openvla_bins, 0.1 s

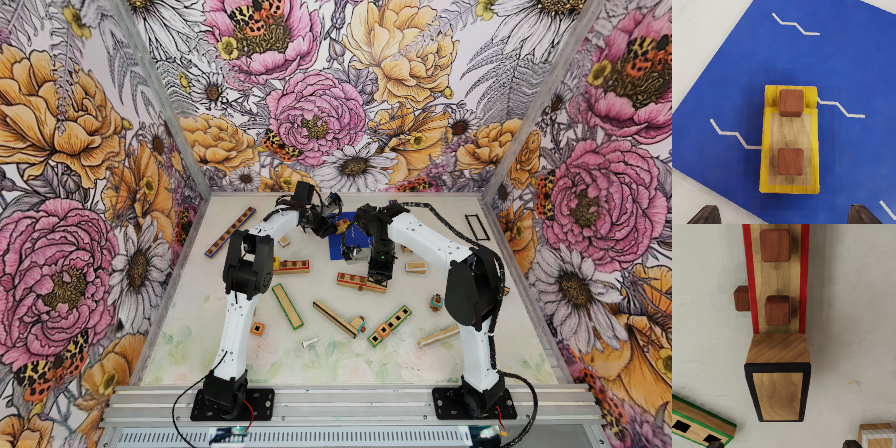R 133 147 885, 5 66 75, 20 -74 64, 56. L -20 3 1053, 57 20 80, 55 64 -54, 59. Camera 866, 1 -64 -77

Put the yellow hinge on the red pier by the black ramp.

128 128 128 128 128 128 154 128 128 128 128 129 128 160
